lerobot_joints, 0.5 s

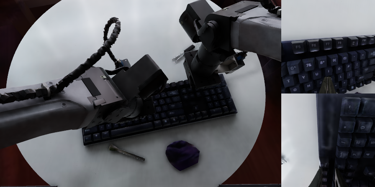R joints 26 109 75 -54 -1 103, 313 -157 43, 2 2 -100, -97 -23 -3, 23. L joints -55 104 64 -31 -3 -66, 235 -5 46, 24 -25 -94, 17 -94 29, 2. Camera 65 -1 555, 38 -1 -92, -1 -100 1
{"right_j1.pos": 25.7, "right_j2.pos": 109.1, "right_j3.pos": 74.6, "right_j4.pos": -53.9, "right_j5.pos": -0.6, "right_j6.pos": 102.6, "right_grip.pos": 24, "left_j1.pos": -54.7, "left_j2.pos": 103.6, "left_j3.pos": 64.3, "left_j4.pos": -30.6, "left_j5.pos": -2.7, "left_j6.pos": -65.7, "left_grip.pos": 2}

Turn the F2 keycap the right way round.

{"right_j1.pos": 25.1, "right_j2.pos": 107.4, "right_j3.pos": 73.9, "right_j4.pos": -52.6, "right_j5.pos": 0.5, "right_j6.pos": 103.8, "right_grip.pos": 25, "left_j1.pos": -54.7, "left_j2.pos": 102.8, "left_j3.pos": 64.2, "left_j4.pos": -29.2, "left_j5.pos": -3.9, "left_j6.pos": -66.6, "left_grip.pos": 1}
